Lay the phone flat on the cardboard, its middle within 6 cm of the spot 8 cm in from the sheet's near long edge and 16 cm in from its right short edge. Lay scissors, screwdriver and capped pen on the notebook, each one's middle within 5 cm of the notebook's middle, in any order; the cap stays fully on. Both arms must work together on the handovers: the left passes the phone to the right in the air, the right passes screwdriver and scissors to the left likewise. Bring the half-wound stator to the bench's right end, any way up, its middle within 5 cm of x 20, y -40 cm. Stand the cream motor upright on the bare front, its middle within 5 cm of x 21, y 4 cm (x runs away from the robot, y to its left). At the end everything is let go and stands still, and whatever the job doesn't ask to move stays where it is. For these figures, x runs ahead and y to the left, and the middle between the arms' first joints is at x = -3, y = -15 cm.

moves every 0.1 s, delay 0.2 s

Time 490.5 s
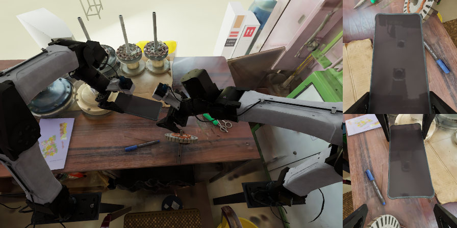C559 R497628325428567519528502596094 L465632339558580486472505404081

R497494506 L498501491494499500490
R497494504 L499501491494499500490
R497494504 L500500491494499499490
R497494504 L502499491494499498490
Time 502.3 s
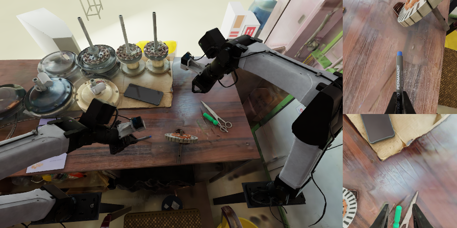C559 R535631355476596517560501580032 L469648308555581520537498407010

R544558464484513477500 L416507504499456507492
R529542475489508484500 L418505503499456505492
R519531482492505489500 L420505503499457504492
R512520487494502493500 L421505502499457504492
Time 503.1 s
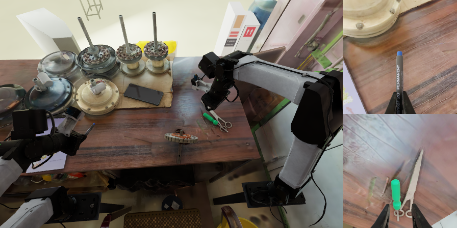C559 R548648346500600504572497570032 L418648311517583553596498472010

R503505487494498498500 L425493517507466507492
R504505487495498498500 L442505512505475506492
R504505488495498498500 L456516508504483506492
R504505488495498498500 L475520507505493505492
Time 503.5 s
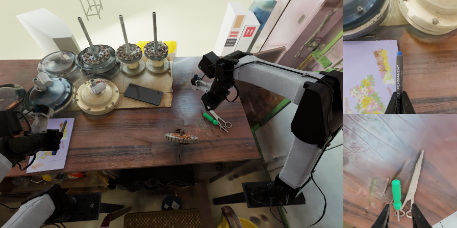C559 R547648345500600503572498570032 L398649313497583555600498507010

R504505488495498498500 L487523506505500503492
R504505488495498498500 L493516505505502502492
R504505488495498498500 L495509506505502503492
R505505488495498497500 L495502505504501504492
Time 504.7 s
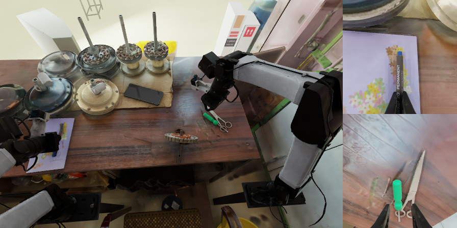C559 R547648345499600503572499570032 L394657314498582557599495510010

R505505490496499498500 L491501499499497505492
R505505490496499498500 L491501499499497505492
R505505490496499498500 L492501499499497505492
R504504491496499498500 L492501499500497505492
R503502493497499498500 L493500500500497504492
R502501495 L494500500500498504492
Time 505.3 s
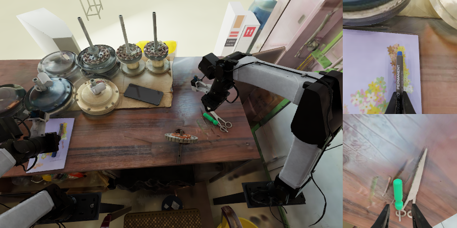C559 R547649344500600501571500570032 L393658313497583556599497511010

R502501496 L494500500501498504492
R501500497 L494500500501498503492
R501500497 L495500500501498503492
R501501497 L495500501501498503492
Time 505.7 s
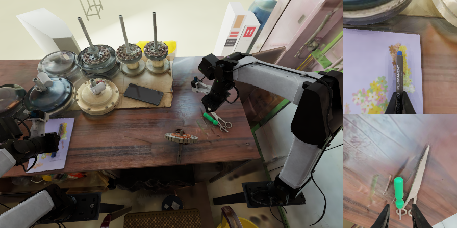C559 R548649343500600500571500570032 L393658313496583555599497511010

R501500498 L495500501501498503492
R501500498 L495500501501498503492
R501501498 L495500501501498503492
R501501498 L495500501501498503492
R501500498 L496500500501499503492
R501501498 L497501499
R501501498
R501500498
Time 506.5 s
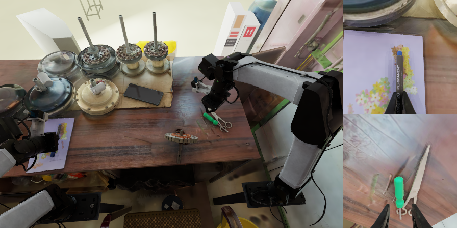C559 R548649343500600500571500570032 L392658313494583556599499512010

R501500498
R504509494497498497500 L496505499499499503492
R507517490496497495500 L493509498499498504492
R503528494498497497500 L494511498499498503514
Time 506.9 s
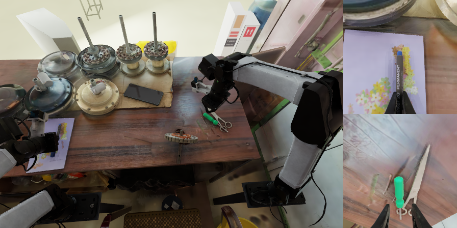C559 R548649343500600500571500570032 L392658313493583556599500513010

R497535502501497499500 L497512498498499502514
R494536506503498501500 L498508499499499501512
R493534508503499501500 L499504500
R495526506503499501500 L502501500500501498500
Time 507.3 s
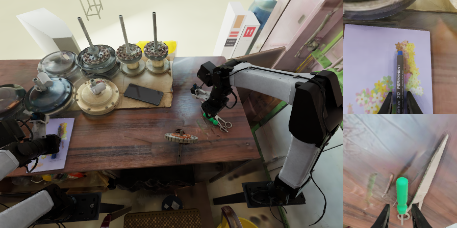C559 R549658340503600496570501572032 L391661313490583555599503514022

R497520505 L506499501500502497500
R499513503502499500500 L509496498499503495500
R501512501 L512493493499505494500
R501511501 L517484488499505492500
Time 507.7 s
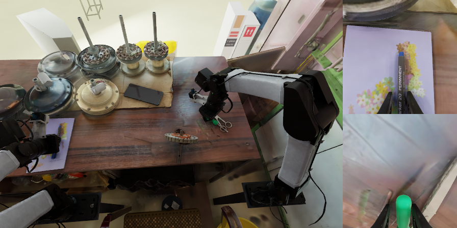C559 R548663341502600497569500572032 L391661313490582556599503514023

R501511501 L518475485499504491500
R501505501500500500475 L526461488498503485500
R501498501499502500475 L535453490496502479500
R502498500499502500488 L545446495494503472500
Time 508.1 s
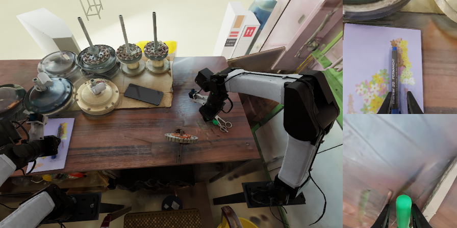C559 R548663341502600497569501572019 L394654310496582557599497512023

R501498501500501499490 L553443498492503467500
R501490500499501499490 L560443500491503465500
R502481499499501499490 L562444501490503465500
R498468496497503502490 L567454500490502465528
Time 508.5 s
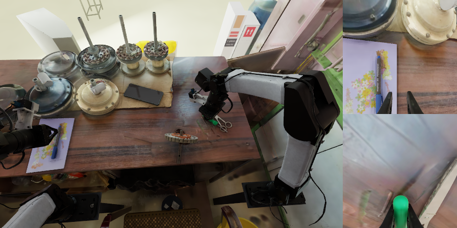C559 R548663341502600497569501572018 L404633313515581556597476508023

R494458492495504506490 L570461501490501466528
R487443490492509512490 L577471502492501467515
R482429490490513516490 L580475505494501468500
R473417491488518522490 L580475507495500468500
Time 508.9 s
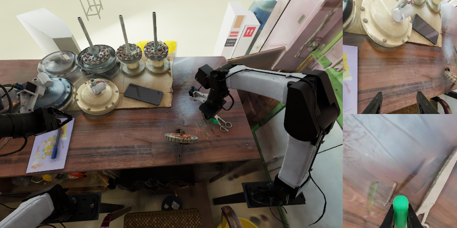C559 R546656339499600492570506571018 L425621316541576550587451505050

R469412490486521527490 L579474508496500468500
R460419488484523529490 L578476508494500469500
R452426488483523530490 L578477510494501470500
R435438491485522532490 L569480512495499474500
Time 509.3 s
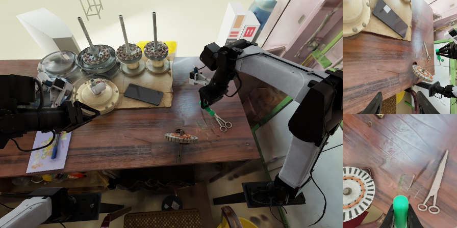C559 R536633340473595486577530556018 L451616316563564544570429503050

R422447495487521534490 L559484514496498478500
R415460491486520534490 L539490514498496486500
R410464492487520534490 L524494512500496492500
R413466493487521534490 L511495510501496496500
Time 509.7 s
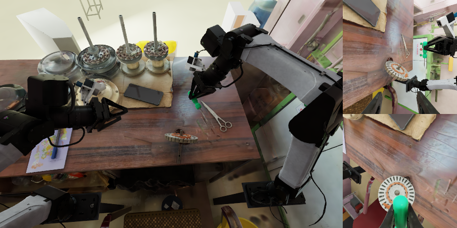C559 R517620337445582483575557534018 L471613317577552538554416505050

R415459496489521534490 L504498508501497498500
R423456501493521533490 L502497504500499499500
R430454506497520531490 L502496500500502499500
R451462510501516523490 L502497499
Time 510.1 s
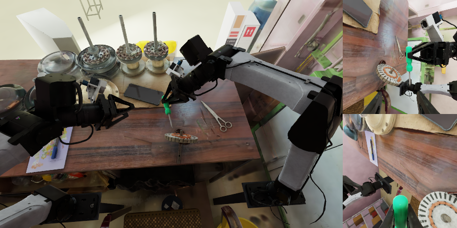C559 R493620332426565484564576510018 L473611319577549541551414506050

R467469514505513516490 L502497499
R482472516506510511490 L503497499
R490477514506507508490 L503497499
R496484509504503505490 L502497499
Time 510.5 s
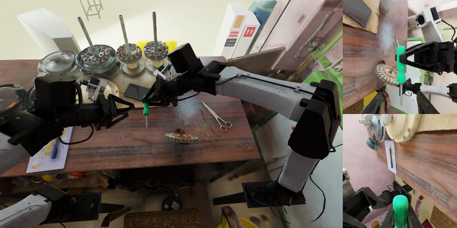C559 R481617331417555491555584501018 L473611319577549540551414506050

R500489506502501504490 L502497499
R500489505502500504490 L502497499
R499489504502500504490 L502497499
R499489504503500504490 L502497499
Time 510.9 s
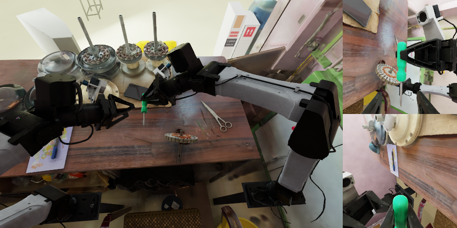C559 R481617332416554492554584500018 L473611319577549540551414506050

R499489504503500503490 L502497500
R499489505503500503490 L502496501
R499489505503500504490 L501496501
R499488505503500504490 L501497501
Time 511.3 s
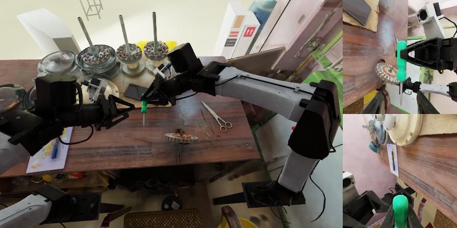C559 R481617331417554492555584499018 L474611318578549539551414506050

R498488505503500504490 L501498501
R498488505503500504490 L501498501
R498488505503500504490 L501498501
R498488505503500504490 L501498501
R498488505503500504490 L501498501
R498488505503500504490 L501498501
R498488505503501504490 L500497501
R498489505503500504490 L500498500
R498490503503500503490
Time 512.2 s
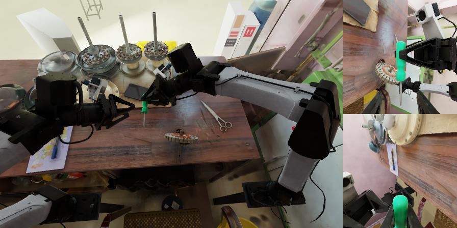C559 R481617332416554492554584499018 L474611318578549539551414505050

R499491502502500502490
R499492502502500502490
R499492502502500502490
R499492501502500502490
R499492501502500502490
R499492501502500502490
R498492501502500502490
R499492501502500502490
R499492501502500502490
R499493501
R499493501
R499493501 L501503504500497500500
R499493501 L502507508500495501500
R499493501 L509505513500495500500
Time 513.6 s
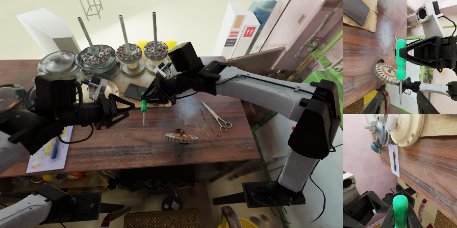C559 R481616332415553492553585500018 L474611318578549539551414505050

R499493501 L514504517501496499500
R499493501 L518505519500497499500
R499493501 L519502520501497499500
R499493501 L518500517502497498500
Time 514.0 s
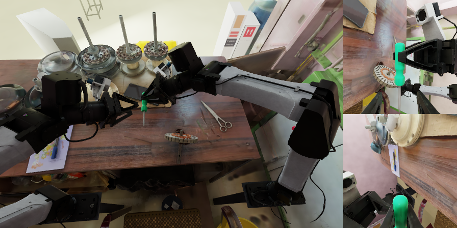C559 R481616332415553492553585500018 L477612321578549540551414505050

R499493501 L516499515503497498500
R499493501 L510499511502497498500
R499494501 L507500509501497499500
R500495501 L504500507
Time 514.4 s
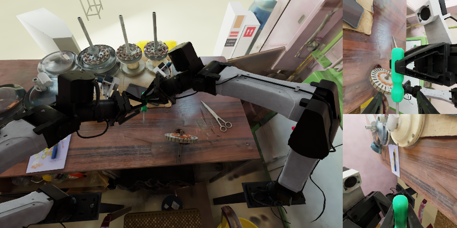C559 R481616332415553493553585500018 L483614324578548540550414504050

R500496500 L503500506
R500496500 L501502502499499500460
R500496500 L500504498498501500460
R500496500 L500504498498501500474
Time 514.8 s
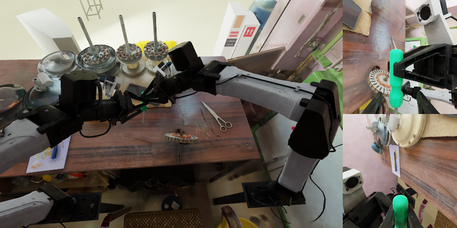C559 R481615333415552493552585501018 L483614324578547540550414504032

R500498500 L502501498499502499488
R500498500 L503502497499502499488
R500498500 L503502497499502499488
R500498500 L503502497
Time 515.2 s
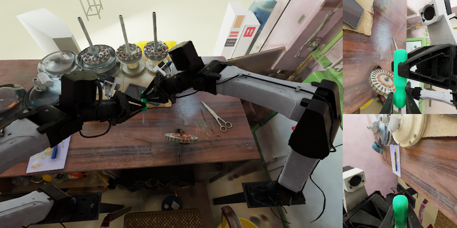C559 R481615333415552493552585501018 L483614324578548540551414505019

R500498500 L503502497
R500498500 L503502497
L503502498
L502502498
L502502498
L502502498
L503502497
L503502497
L502502497
L502502498
R500499503502502500530 L502503498
R500500505503503500530 L502503498
R500500504502502500521 L501503499
R501504502 L500503501
R501509498498499498500 L499504501
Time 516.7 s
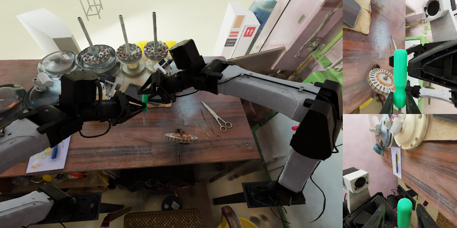C559 R481612334414551497551586503046 L483614323579547538550413504019

R501510495496498498500 L499504501
R507510492495496497500 L492507496499502504490
R513509488494495497500 L484510490499504506490
R524507487494493495500 L465515487499504512490
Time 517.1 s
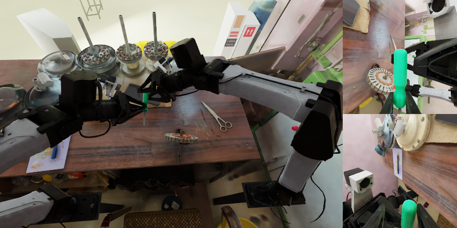C559 R481612334414550496550586504046 L484614323580547537550413504019

R534505488495493494500 L448517486500503517490
R550507493498491489500 L432522486500502522490
R561513496500490483500 L425525484500503525490
R577533503503488471500 L416529485499501531490
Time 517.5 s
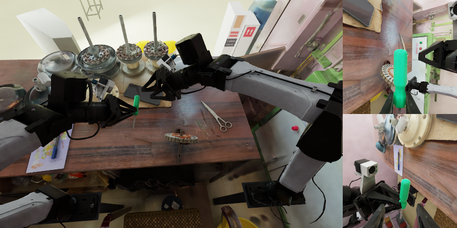C559 R488607333414551494550586508046 L470618321574557536560420504019

R587546509505487463500 L411533485499500535490
R594550508506485459500 L411534483497501536490
R597555504503483457500 L412534482496503535490
R596557501500482457500 L413531481495504533490
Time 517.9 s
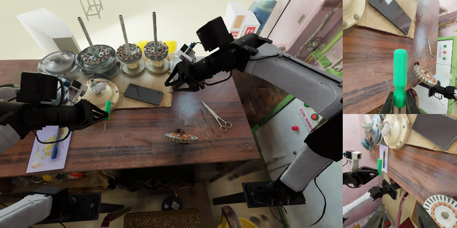C559 R510607341428569498567570523046 L443627320553575539580440508019

R595554500499482458500 L414530482494505532490
R588559499498482459500 L413528485495505532490
R580564499498483460500 L412526489497505532490
R561575502500484462500 L413526488496504531490
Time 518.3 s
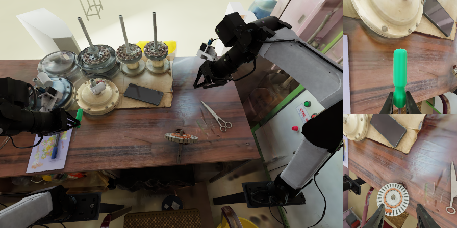C559 R536616347457590500583540539046 L416636316528588537593465511019

R547586504502485464500 L415528486495503530490
R535586502501486468500 L424530486495502526490
R527581500501488472500 L432531486495501522490
R517563493497491480500 L449531490496501516490
